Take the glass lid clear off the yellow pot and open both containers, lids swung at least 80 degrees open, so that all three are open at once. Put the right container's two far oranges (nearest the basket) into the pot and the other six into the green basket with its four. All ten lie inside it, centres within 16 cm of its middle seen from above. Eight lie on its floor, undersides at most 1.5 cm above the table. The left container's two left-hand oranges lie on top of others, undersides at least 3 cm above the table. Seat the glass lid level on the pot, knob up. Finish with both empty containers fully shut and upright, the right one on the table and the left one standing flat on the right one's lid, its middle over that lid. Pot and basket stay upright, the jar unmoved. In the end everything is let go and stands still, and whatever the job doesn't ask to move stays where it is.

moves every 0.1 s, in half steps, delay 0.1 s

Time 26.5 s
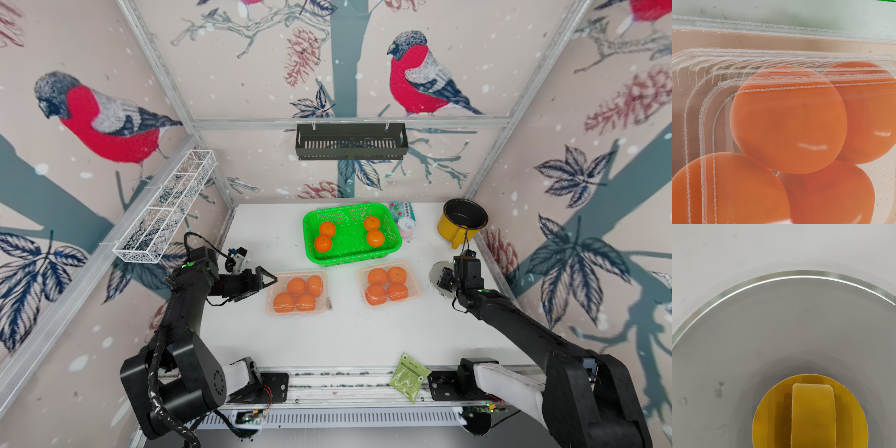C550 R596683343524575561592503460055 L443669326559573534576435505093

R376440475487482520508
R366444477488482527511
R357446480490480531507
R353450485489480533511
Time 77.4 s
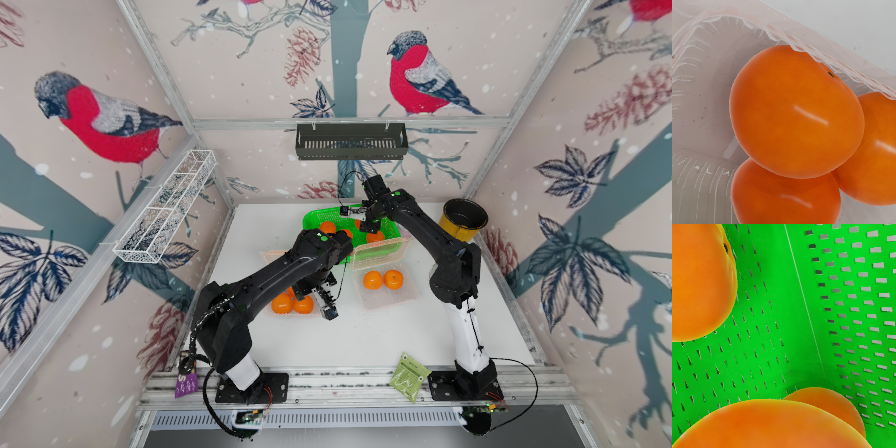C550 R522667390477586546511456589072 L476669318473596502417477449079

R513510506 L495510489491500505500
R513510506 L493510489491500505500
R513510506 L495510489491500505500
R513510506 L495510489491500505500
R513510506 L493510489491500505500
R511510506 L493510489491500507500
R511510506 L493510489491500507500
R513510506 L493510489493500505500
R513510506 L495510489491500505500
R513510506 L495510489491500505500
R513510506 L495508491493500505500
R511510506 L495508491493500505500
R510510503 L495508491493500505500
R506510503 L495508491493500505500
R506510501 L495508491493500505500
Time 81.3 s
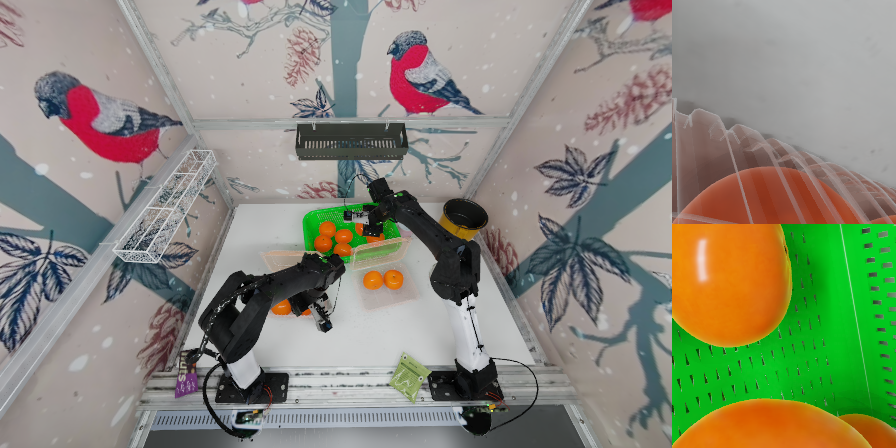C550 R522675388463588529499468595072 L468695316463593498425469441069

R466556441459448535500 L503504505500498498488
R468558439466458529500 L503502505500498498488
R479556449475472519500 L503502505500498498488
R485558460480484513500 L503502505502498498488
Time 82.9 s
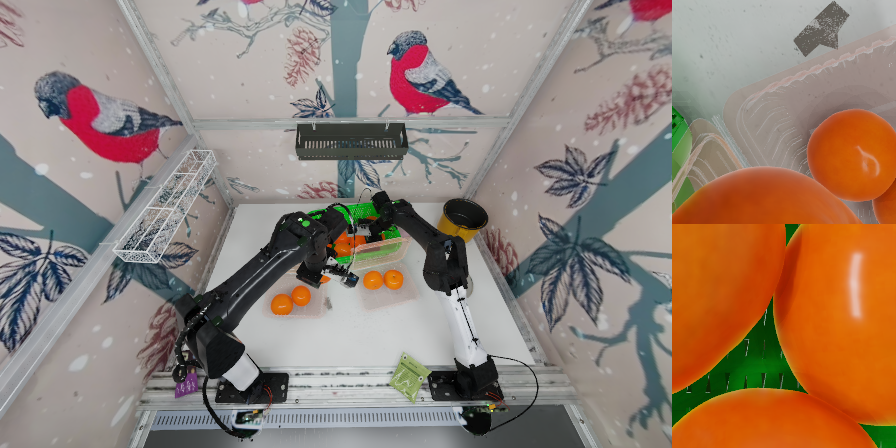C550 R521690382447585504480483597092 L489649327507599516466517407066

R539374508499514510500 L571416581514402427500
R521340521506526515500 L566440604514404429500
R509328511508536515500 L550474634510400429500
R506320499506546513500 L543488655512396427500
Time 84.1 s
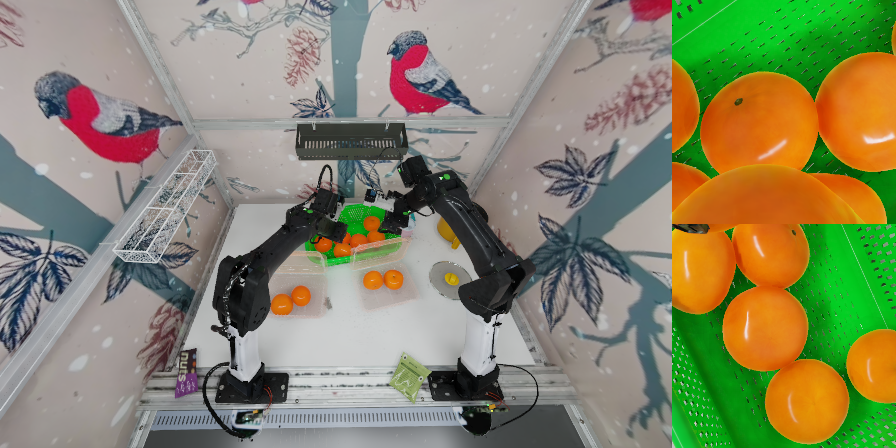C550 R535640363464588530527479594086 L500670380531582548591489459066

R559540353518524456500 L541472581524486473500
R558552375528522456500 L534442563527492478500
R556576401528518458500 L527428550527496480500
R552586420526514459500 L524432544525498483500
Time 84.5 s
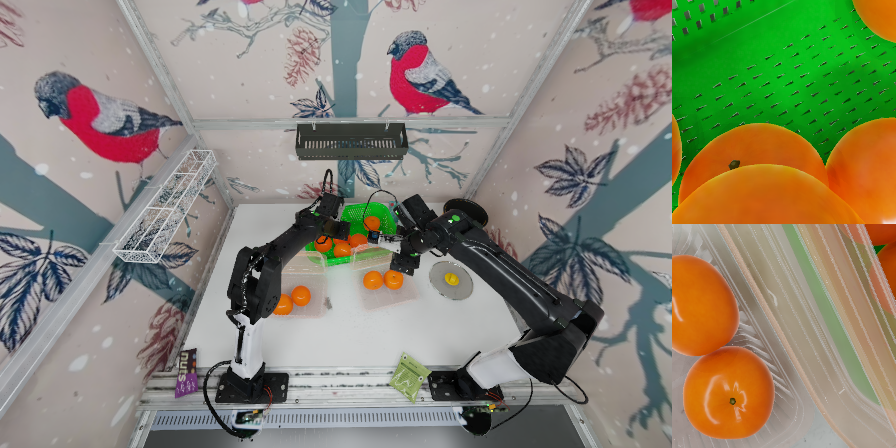C550 R543652335488593535523468592086 L502674386533580550592485465066

R540582459520512471500 L521440537522498485500
R528576486517512478500 L519442537522498485500
R516558518515510492500 L519444535520498485500
R508548531514508500500 L519446535520498487500
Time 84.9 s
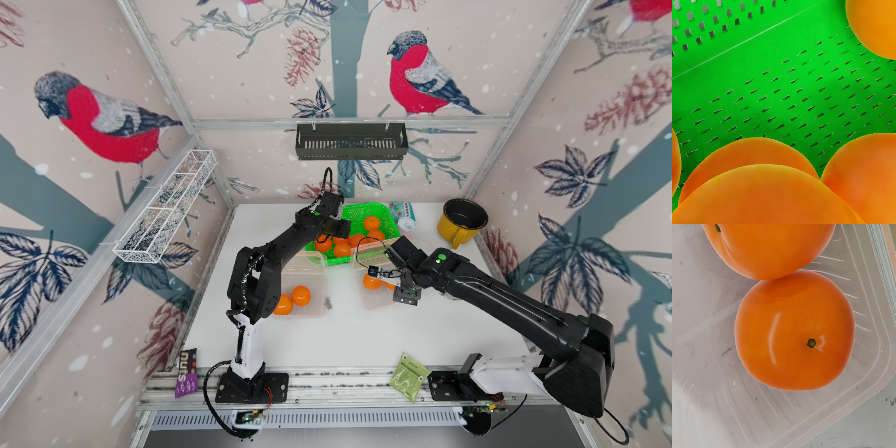C550 R549669328505592539520461590086 L503673386533579551592484465066

R500522530512506504500 L520446533520498487500
R497506522510504503500 L520446533520500487500
R498498514506502501500 L517446535520500487500
R501498504 L517446535520500487500
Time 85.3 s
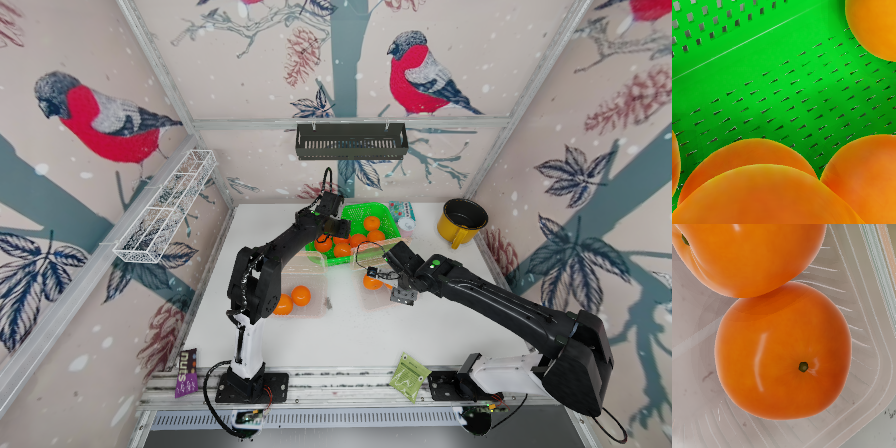C550 R548672331503590543522457588086 L503673386533579551592484465066

R504500501 L518446533520500487500
R506502499 L517446535520498487500
R506502499 L517446535520498487500
R506502499 L517446535520498487500
R506502497 L517446535520500487500
R506502497 L517446535520500487500
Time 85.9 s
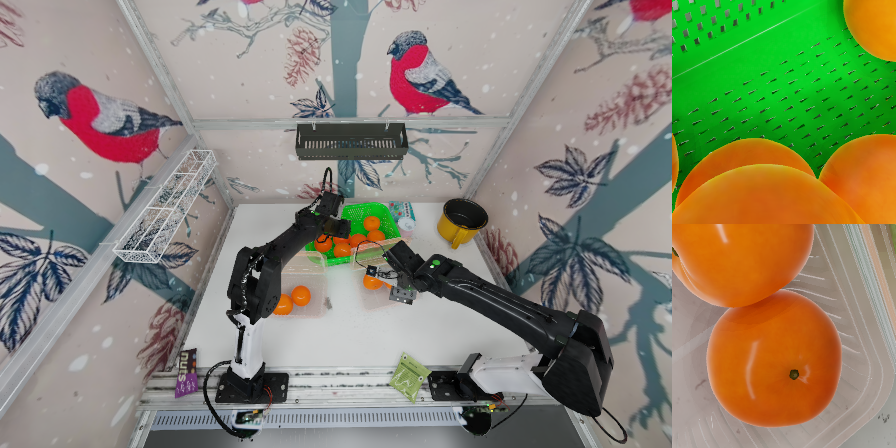C550 R547672331502590544522457587086 L503672387534579551592483465066

R506502497 L516450532520500489500
R506502497 L512456528518498490500
R506502497 L512460526516498490500
R506502497 L511460526516498490500
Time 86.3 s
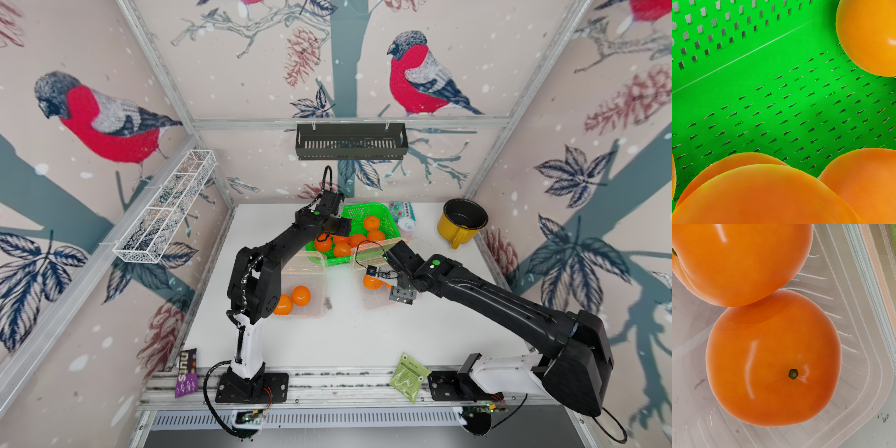C550 R548672331503590544522456587086 L504671387535578552592483465066

R506502497 L511460526515500492500
R505502497 L512460526515500492500
R505502497 L512460526515500492500
R503502496 L511462524515500492500
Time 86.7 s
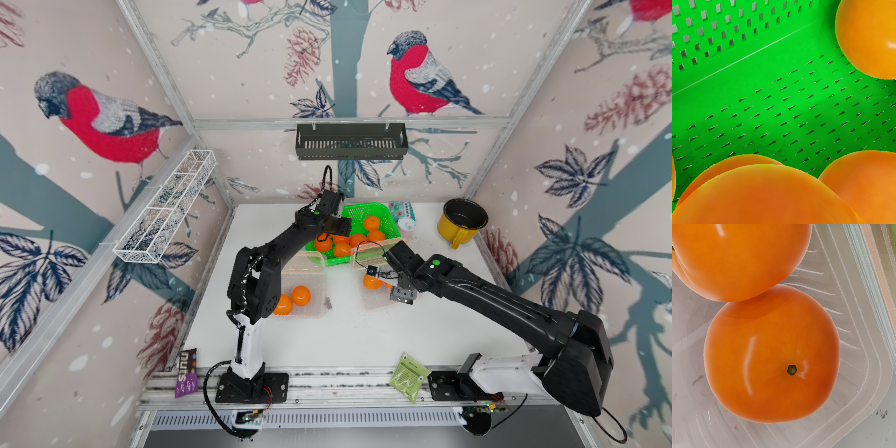C550 R548672331504590544522456587086 L504670388535577553592483465066

L511466524515500492500
L511466522515500492500
L511466522515500492500
L509466521513500492500
L509468521513500492500
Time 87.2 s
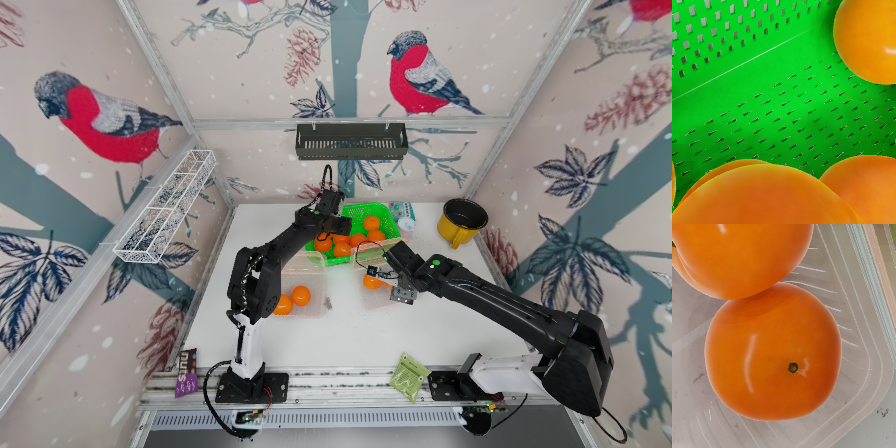C550 R548672331504590544522456587086 L504670388535577553592483465066

L509468521513498492500
L509468521513498492500
L509468521513500492500
L509468521513500492500
L509468521513500492500
L509468521513500492500
L509468521513500492500
L507470519513500494500
L506474515511500495500
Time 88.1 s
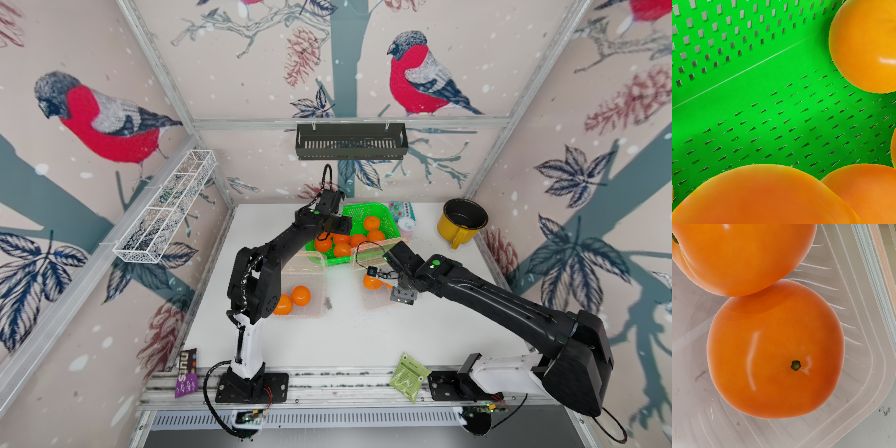C550 R548672331504590544522456587086 L505669389536575555591482464066

L503480510506498497500
L501482508506498497500
L501484506
L501484506
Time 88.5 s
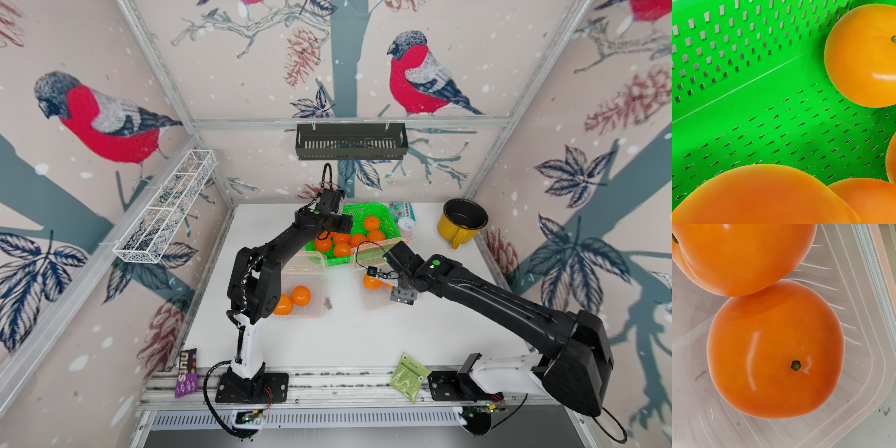C550 R548672331504590544522456587086 L505668390537574556591482464066

L499486504
L500486502
L500488502
L500488502
L500488502
L500488502
L500488502
L498488502
L498488502
L498488502
L498490502
L498488502
L498488502
L498490502
L498490502
L498488502
L498490502
L498490500
L498490500
L508504513500500502500
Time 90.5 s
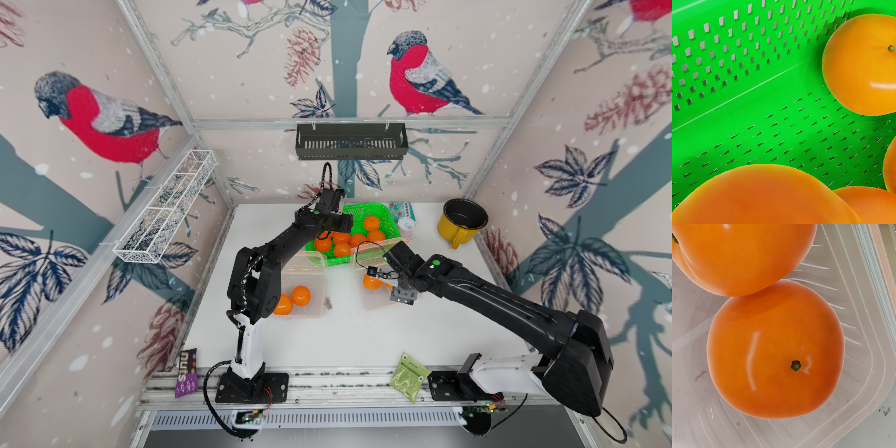C550 R548672331504590544522456587086 L505667391537573557591482464066

L517522525498500502500
R499518510500502500500 L534548545491500505500
R497536518500506498500 L543586551482500510500
R496564530502512498500 L544606549478500513500
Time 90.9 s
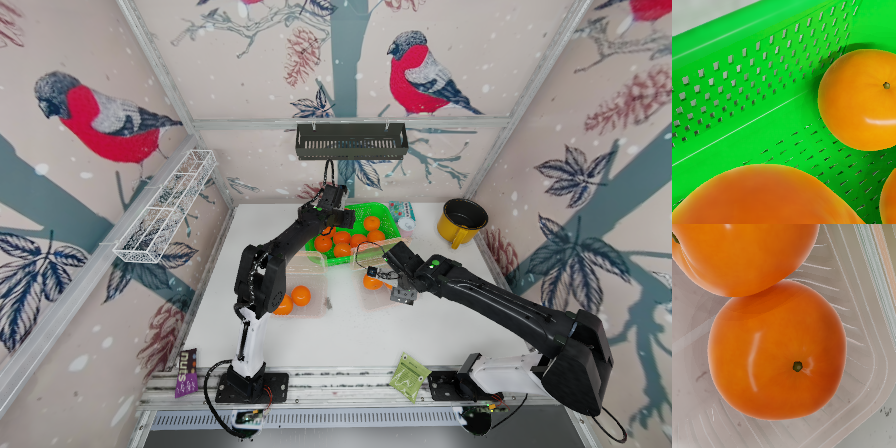C550 R548674331505590543522457588086 L510669399538572558591481464066

R492580543504518499500 L540608534474500514500
R493576550508516501500 L530598516476500513500
R492564553509514505500 L521586509480498511500
R493544550511508508500 L505584493482498510500
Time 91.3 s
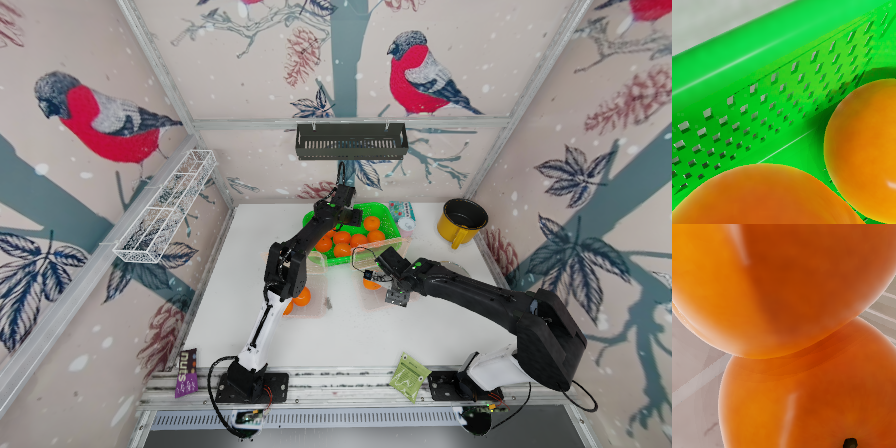C550 R549689335511591539526459588086 L517682407536577553591481464066

R494532546513506508500 L500582488487498508500
R493526535509502505500 L496576483489498507500
R494524525506500503500 L498570488493500507500
R494516517 L501546492
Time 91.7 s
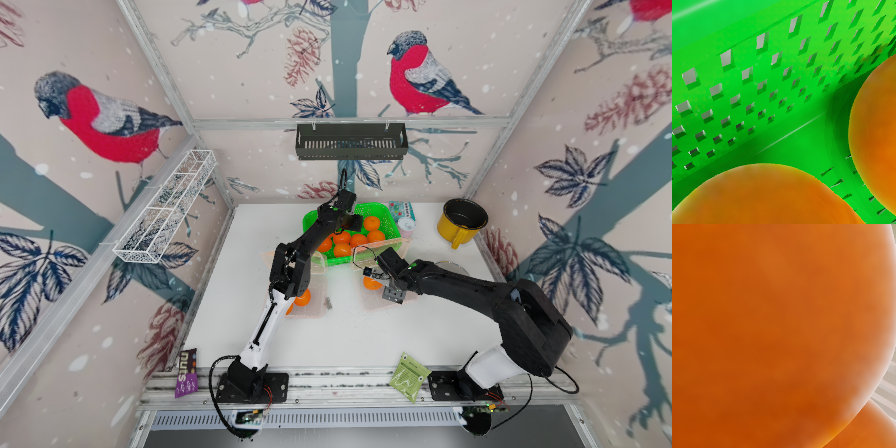C550 R549694340511590542530456585086 L516691406534580549592481466066

R497508510 L503528496
R499504506502498500494 L503524496499500504519
R499502504502498500494 L501524494497500504519
R499502504502498500488 L501524492495500503512
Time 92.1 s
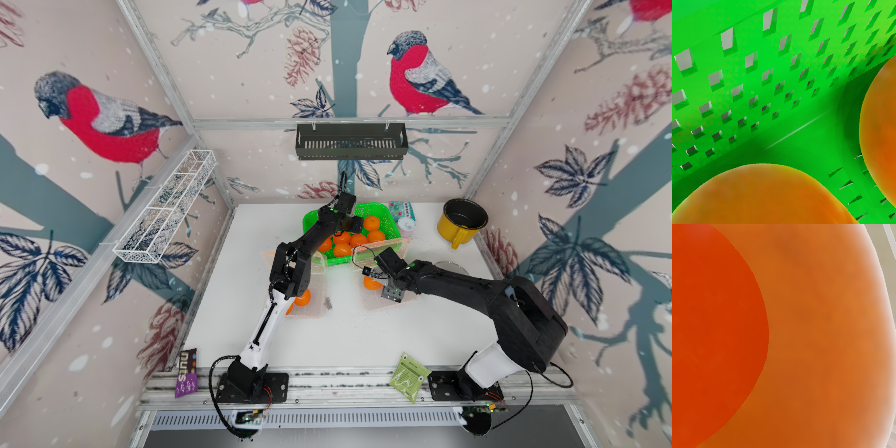C550 R548695341510590543529456585081 L516692407535579550592481466084

R499500506502498500488 L499526490495500505500
R499500506502498502488 L499526490495500505500
R499500504500498500488 L499526490495500505500
R499500504500500500488 L499526490495500505500
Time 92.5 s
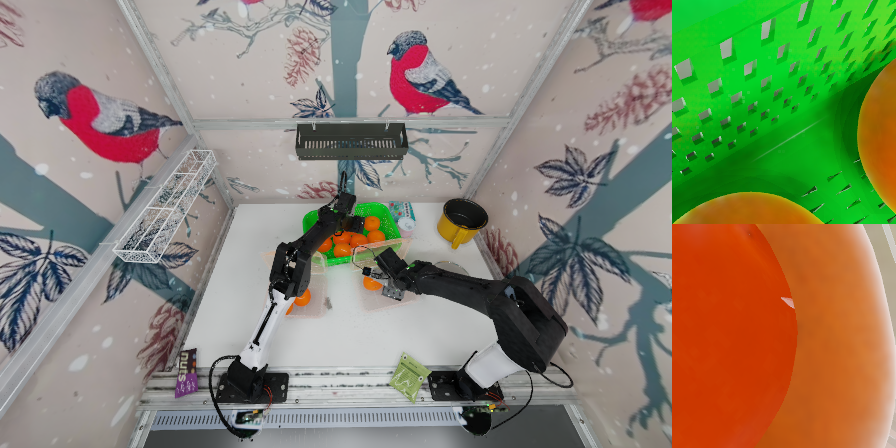C550 R548695341510589544529455585070 L516692407535579550592481465084

R499500504500500502488 L499526490495500505500
R499500504500500500488 L499526490495500505500
R499500504500500500494 L499526490495500505500
R497498504500500500494 L499526490495500505500
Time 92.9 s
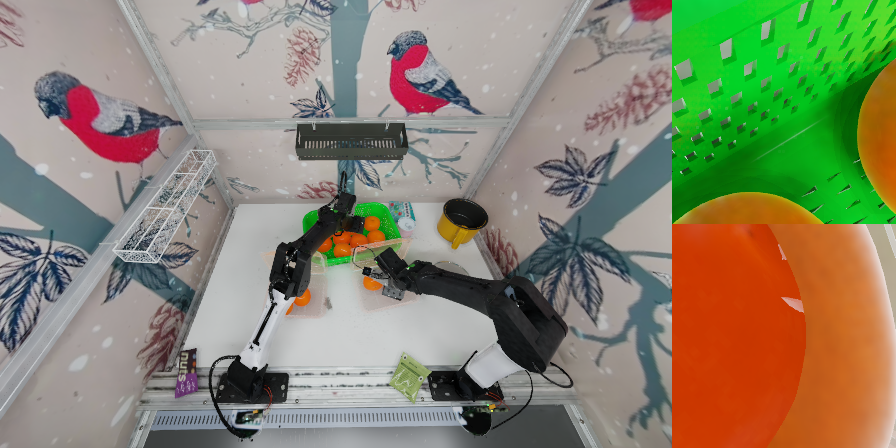C550 R548695341510589544529456585068 L516692407535579550592481466084

R497498504500500500494 L499526490495500505500
R499500504500500500504 L499524490495500503500
L491504481
L484480471
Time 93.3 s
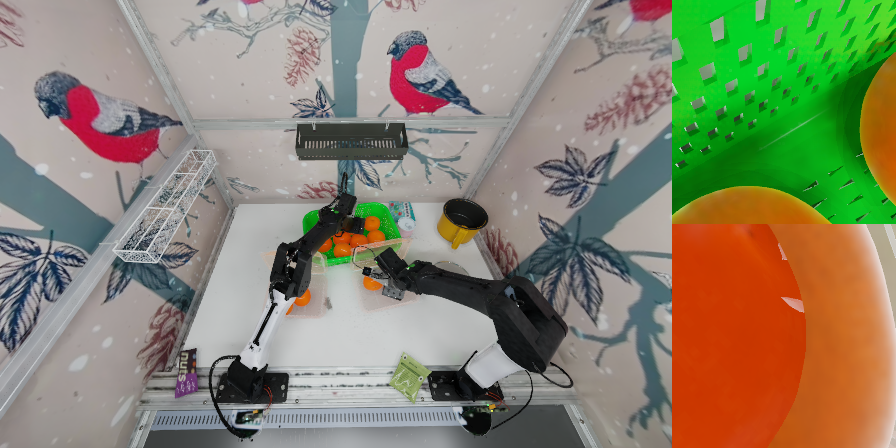C550 R548695341510589544529456585069 L516695405534581549592482466084

L472436458
L462402442
R498478500 L450372424500506502500
R497456495 L444352413500512502500
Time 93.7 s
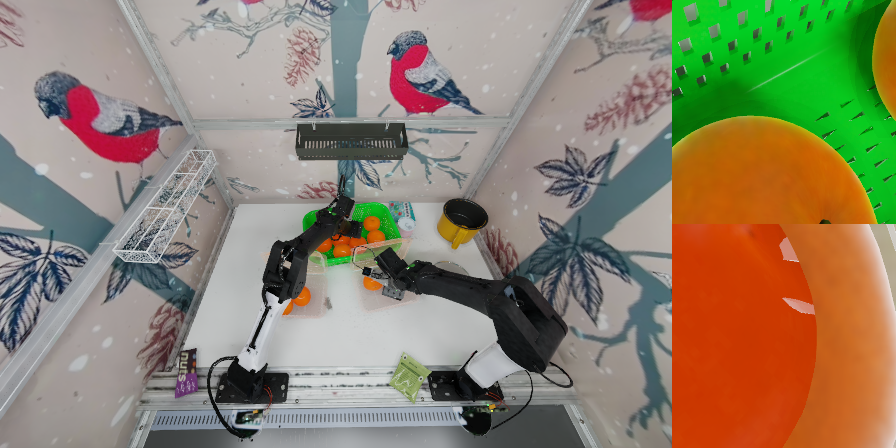C550 R548695341510590543529456585069 L512689397532583547593483467084

R497422492 L440346399502518502500
R497392490503500505500 L432356392502520502500
R515376492512506512500 L428376381499522506500
R532378490520512517500 L431392375499522510500
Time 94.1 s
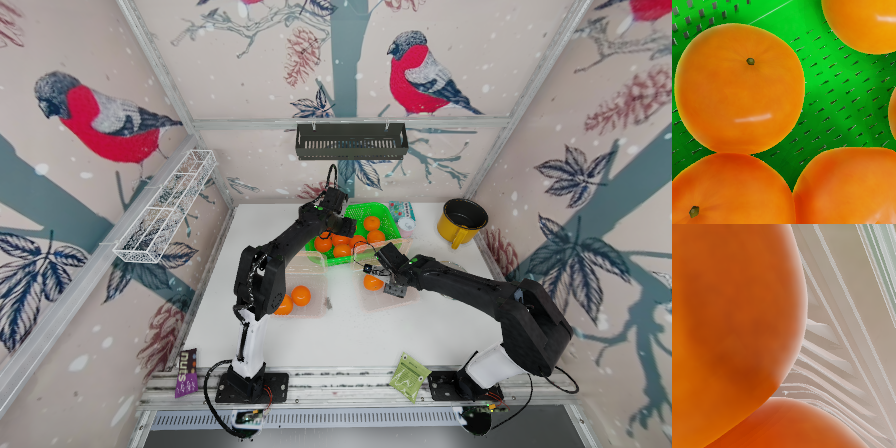C550 R549685341510590543530456585069 L503667382534582546590485460084

R570390502525528526500 L434400369498524512500
R597398516529542534500 L432406363498524514500
R618412539528560542500 L425412360502526516500
R614420554526566548500 L419420355503526519500
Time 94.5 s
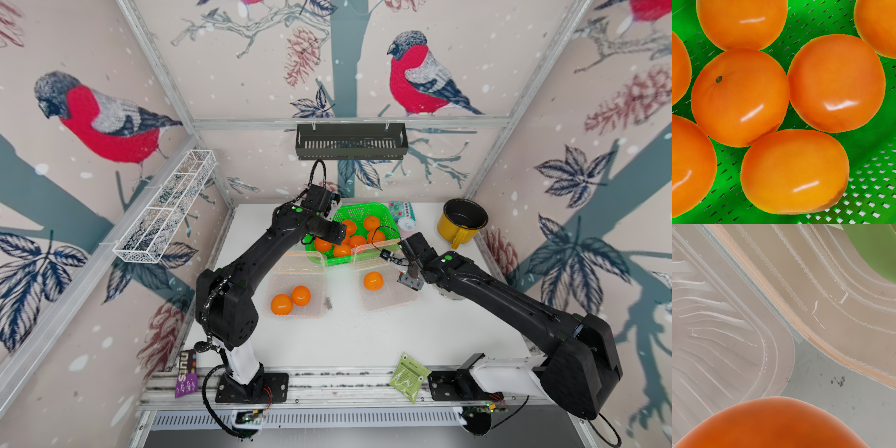C550 R564668343508584554552450570069 L494651363534583544586491451084

R604426577521570553500 L407442354503528525500
R596422594522572556500 L399458357504530529500
R590414608524574558500 L392492364502532529500
R588422607524574558500 L391518370500534528500
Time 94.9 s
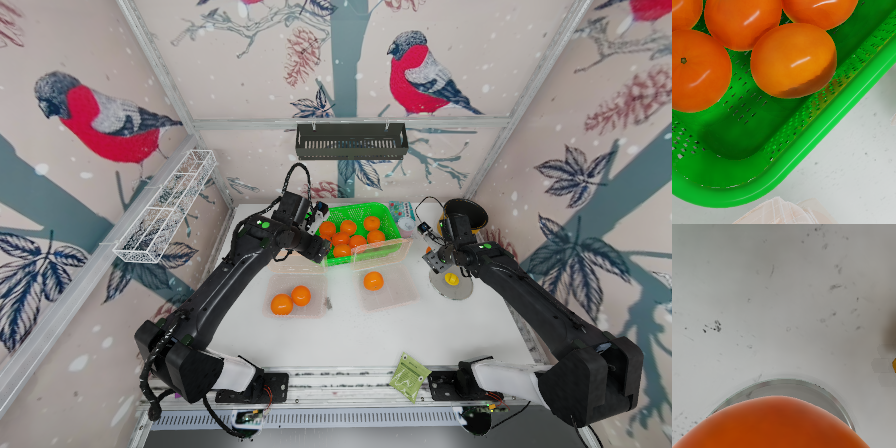C550 R585659356514582556585461536069 L480642342532584544580502440084

R590428606522574558500 L394552380493536521500
R592430604522574558500 L403572387488542512500
R594432604522574556500 L421588404483542504500
R594436606522576556500 L439594415482544497500
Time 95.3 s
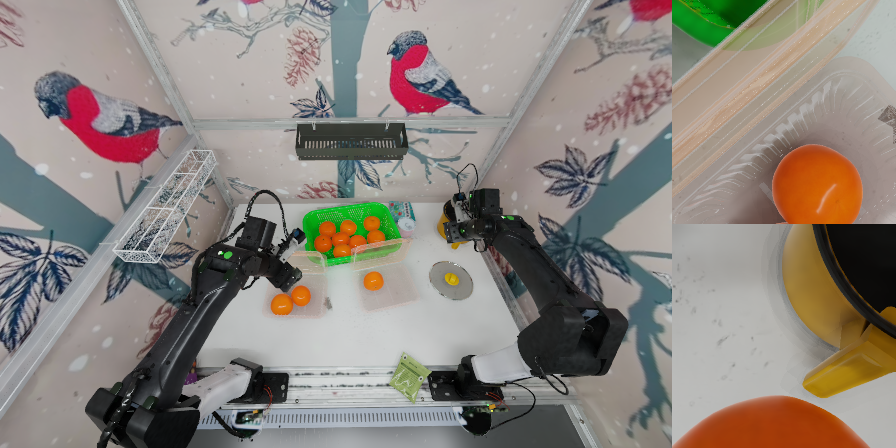C550 R604650374517580557598483495069 L461653326527589537572506431084

R587450599521570551500 L476588440487540494500
R580462594519564549500 L499580462493534493500
R558490579517546539500 L522562485501526492500
R539508570514532530500 L532550504505518491500
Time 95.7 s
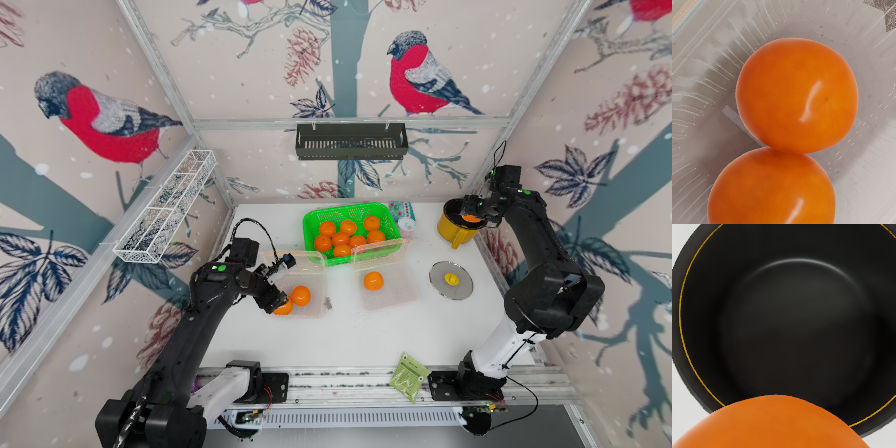C550 R621646390520580557592506461069 L456669318531592524562499422084

R516524557511518520500 L527524512507510491500
R508522558510510512500 L521508509505508493500
R502502545513504506500 L512496504505504493500
R501478536516502502500 L510494497501504494500
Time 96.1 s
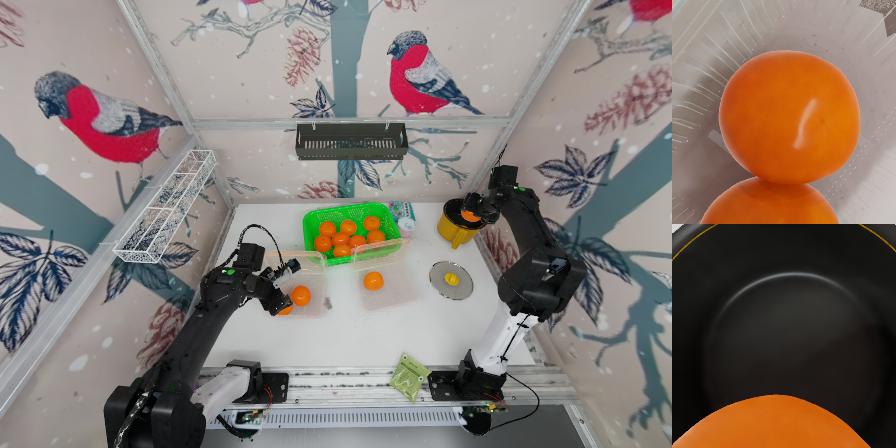C550 R624656396518583553588511453069 L458673321533591526560502420084

R498462528518500501500 L511496491499504494500
R498458526518500501500 L510498489497504494500
R499460524516500500500 L510498489497504494500
R497462522516500500500 L510498489497504494500
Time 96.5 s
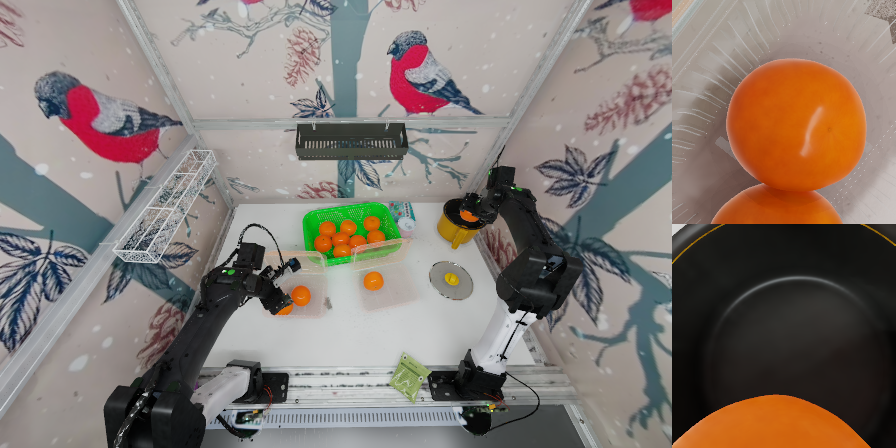C550 R624656396517582554587512453069 L458673321533591527560502420084

R497464522516498500500 L510498489497504494500
R497468520514498500500 L510498489497504494500
R497468520514498500500 L508498489
R497468520514500500500 L506498489
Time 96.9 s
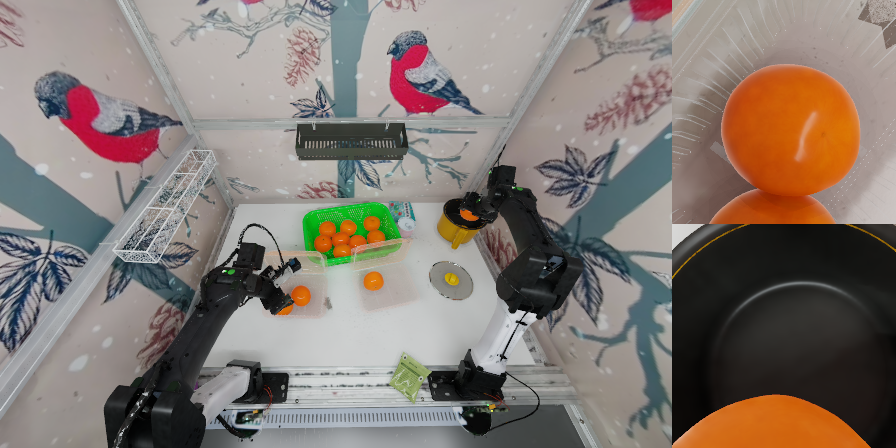C550 R624655397517582554587513453069 L459672321535590526559501419084

R497468520514500500500 L501500490
R497468520514500498500 L501500490
R497468520514500498500 L499500492
R497468518514500498500 L501500492
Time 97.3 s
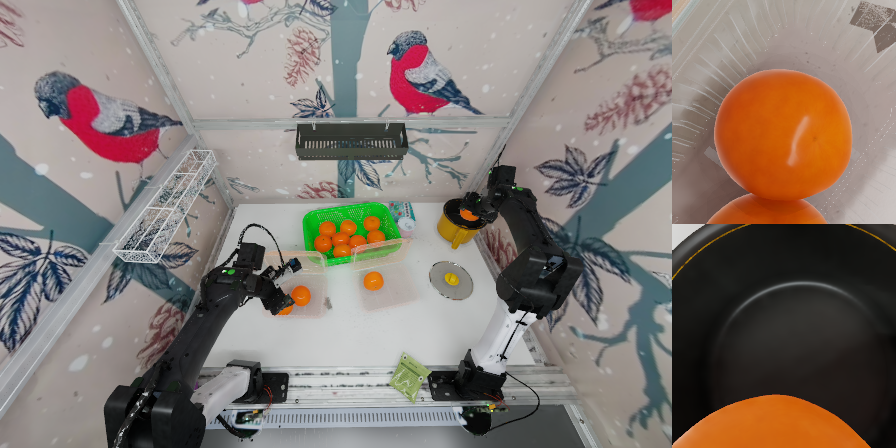C550 R624655397517582555587513453069 L459672321536590526558500419084

R499470518514500500500 L499500492
R500470516512500500500 L499500492
R498470516512500500500 L499500492
R498470516512498500500 L501500492
R498470516512498500500 L501500492
R498470516512500500500 L499500492
R497470518512500500500 L499500492
R498470516512500500500 L499500492
R498470516512500500500 L499500492
R498470516512500500500 L499500492
R497470518512498500500 L499500492
R498470516512498500500 L499500494
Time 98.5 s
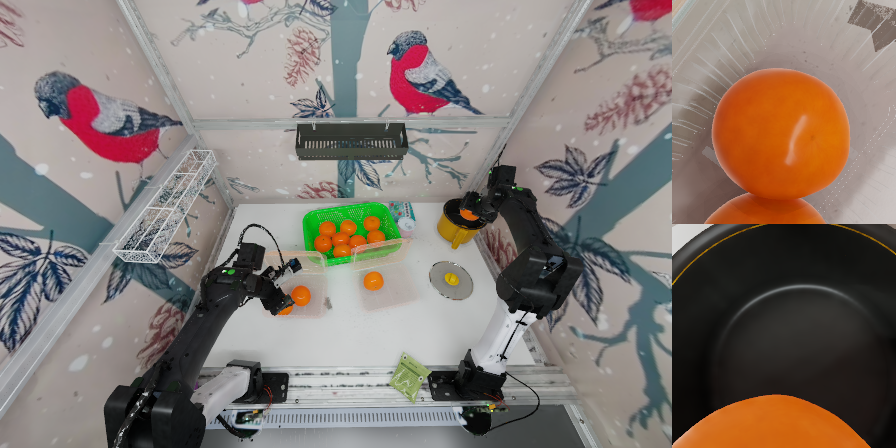C550 R624655397517582555587513453069 L459672320536590525558499419084

R498470516512500500500 L501500496
R498472516512500500500
R498472516512500500500
R498472514512500498500
R498474514510500497500
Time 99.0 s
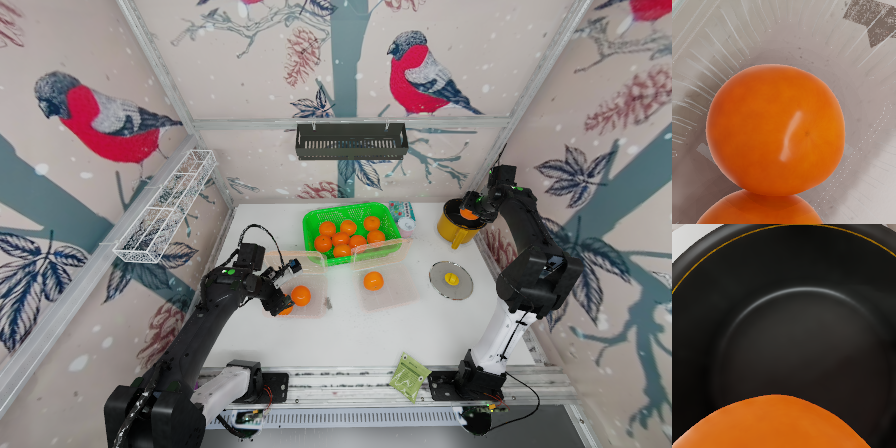C550 R624655398517581556587514453069 L460673320536590524558499418084

R498474512510500499500
R500474512510500499500
R500476512510500499500
R498476512510498499500
R498476512510498499500
R498476512510500499500
R498476512510500499500
R498476512510500499500
R498476512510500499500
R498476512510498499500
R498476512510498499500
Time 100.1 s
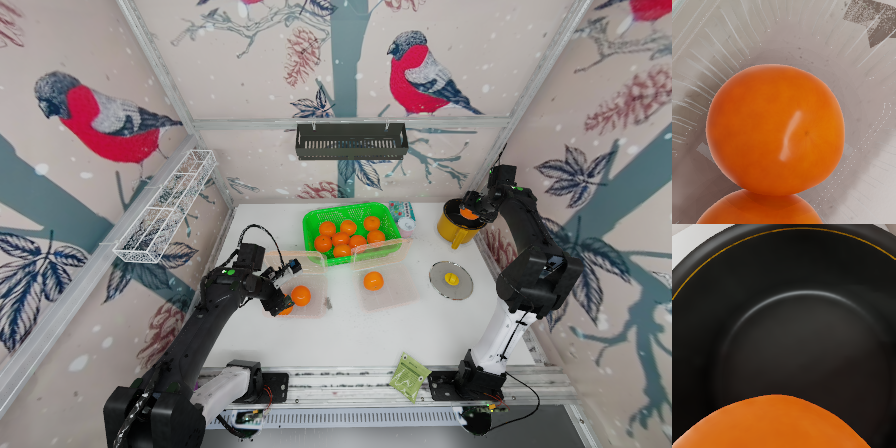C550 R624654398517581556587514453069 L459672320536590525558499418084

R499476510508500499500
R499478508508500499500
R499478508508500499500
R501478508506500499500
R499478508506500499500
R499478508506500499500
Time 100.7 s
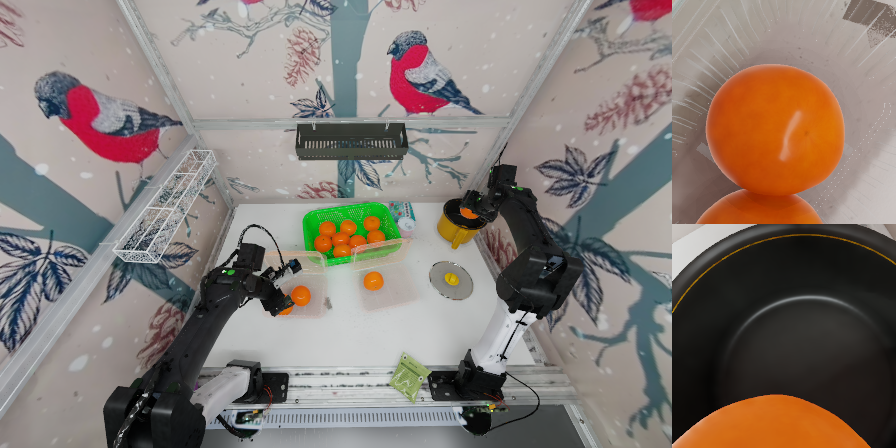C550 R624653398517580557587515453069 L459672320536590525558499418084

R499484506
R499486504
R499486504
R499486504
R499486504
R499486504
R499486504
R499488504
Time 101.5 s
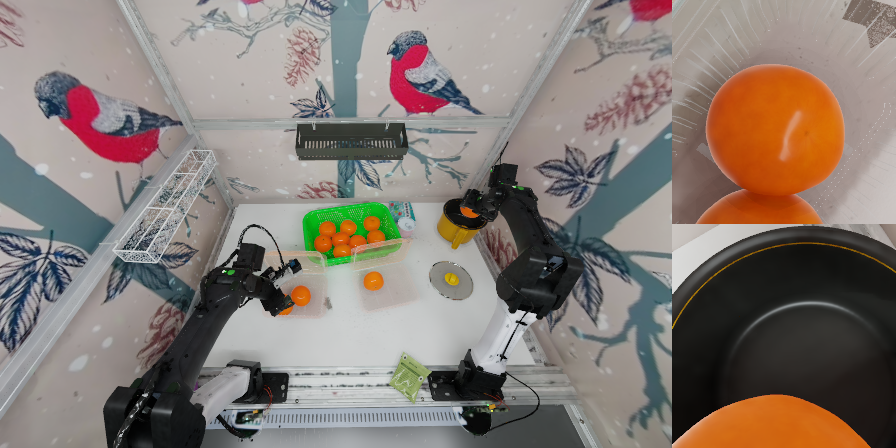C550 R624653399517580558587515453069 L459672320536590525558499418084

R500490502
R502492502
R502492502
R500492502 L507514505505512509500
R500494502 L515526510507526519500
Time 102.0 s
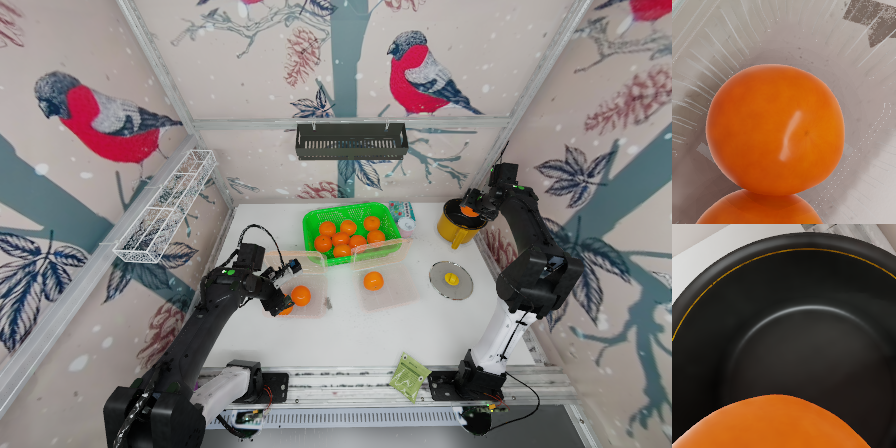C550 R624652399517579558587515453069 L460673320536590524557499418084

R500494502 L520540517514546532500
R500494500 L516548527520558543500
R506514517501496496500 L512552532525566550500
R511534534497490494500 L509550536529570553500
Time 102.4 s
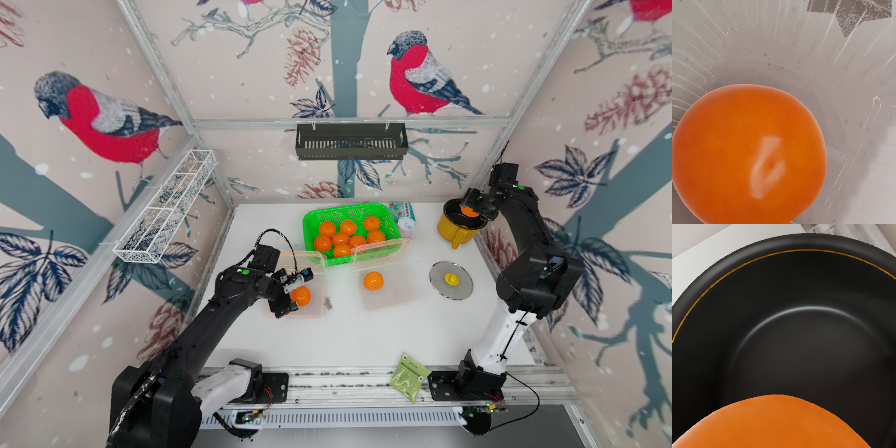C550 R624652399517579558587515453069 L465680319528594520532510406084

R520564559491480489500 L508554542528562548500
R523594578484472484500 L508560546526554544500
R524606576480468483500 L504562545520534531500
R523604564476468483500 L502560545516518518500
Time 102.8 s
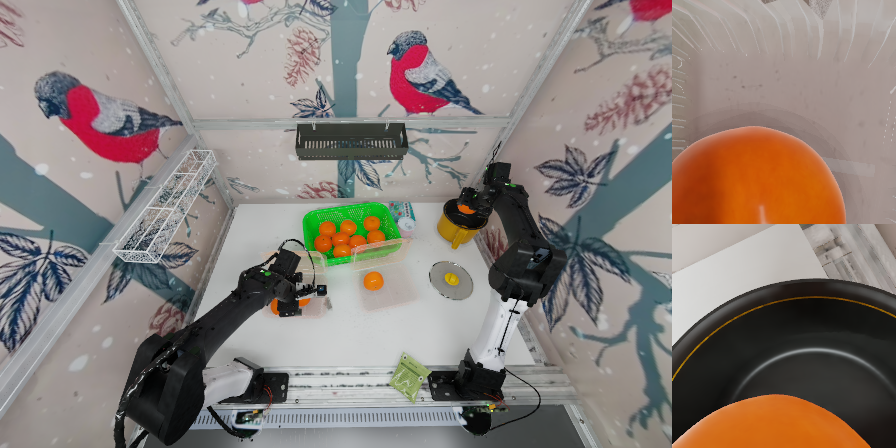C550 R627662412517580558592508462069 L468690321515597521499521402084

R517586539480474485500 L500546542513508510500
R511572522483478490500 L499540534509504505500
R502562498487486494500 L499526524507502505500
R502558498490490497500 L497514518507502505500
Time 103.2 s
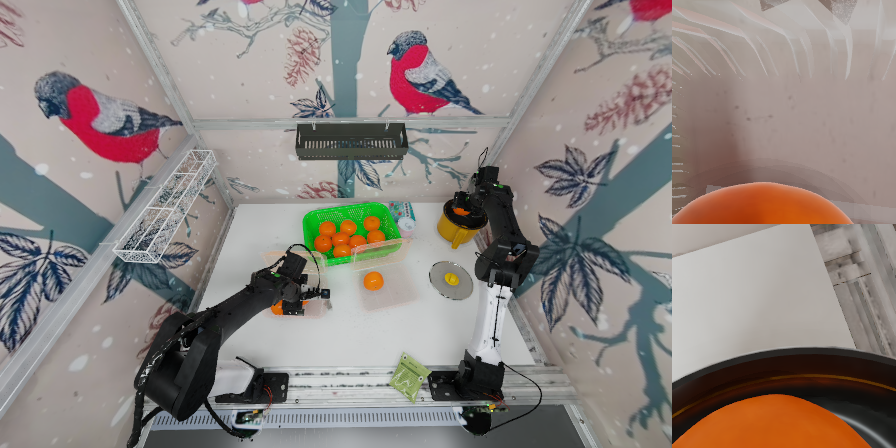C550 R629672418516583554596500471069 L469696325514596524495524403084

R500550498494494499519 L496506514505500505494
R500530502498494498519 L496504512503500505494
R501514504500496498513 L495504509503500505488
R500508502 L495506509503500505488
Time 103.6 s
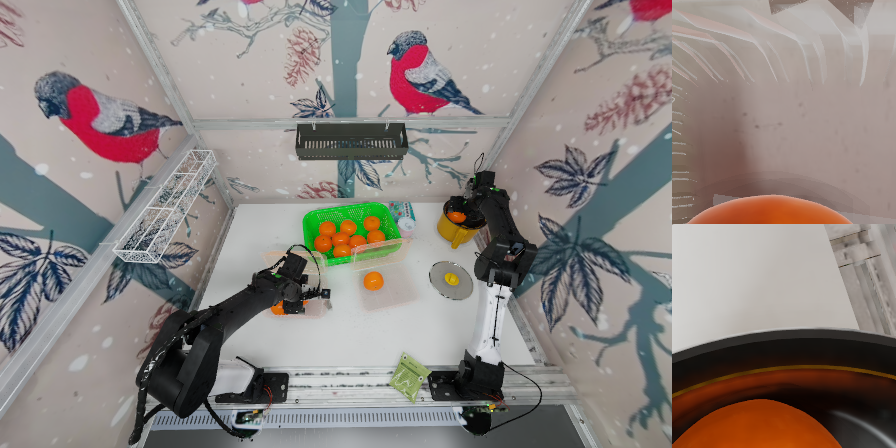C550 R629677417516584552596499472086 L469696326514596525495526404075

R498508500 L495506507501500504488
R498508500 L493506507501500506488
R498508500 L495506507501500506488
R498508500 L495506507501500506488
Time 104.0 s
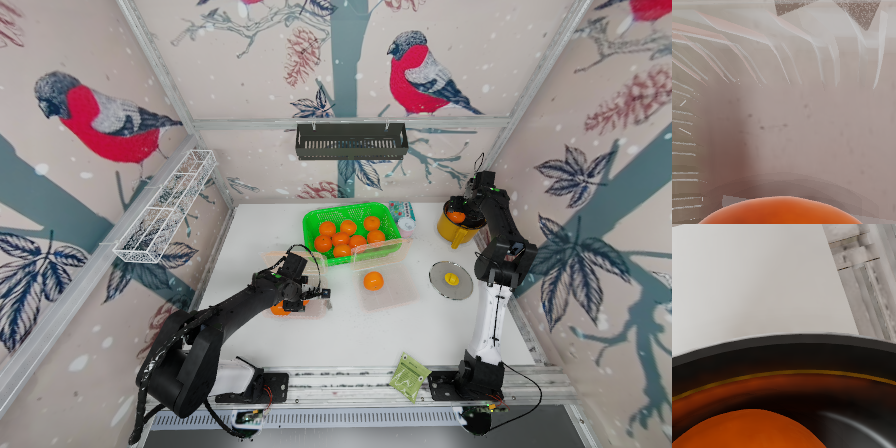C550 R629677417516584552596499472087 L469696326514596525496526404067

R498508500 L493506507501500504494
R498508500 L493506507501500506494
R498508500 L493506507501500506494
R498508500 L495506505501500504504
